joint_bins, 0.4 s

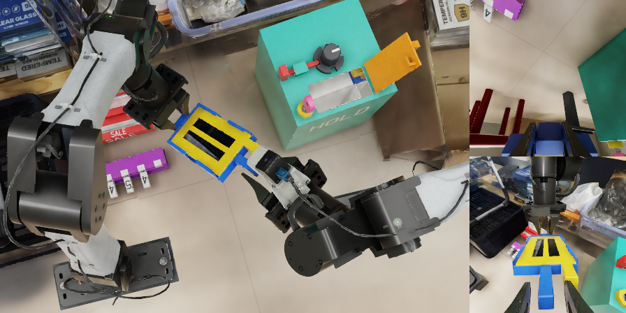R joints 99 46 32 -33 52 39, 99 -23 364, 72 53 -45, 61 -79 3, 36. L joints -23 107 71 -68 25 -57, 230 80 244, -35 -31 -88, 62 -79 2, 28. Camera -8 36 1157, 16 -4 -99, -23 -97 0

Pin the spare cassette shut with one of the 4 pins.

129 128 128 128 128 129 101 128 128 128 128 128 128 0
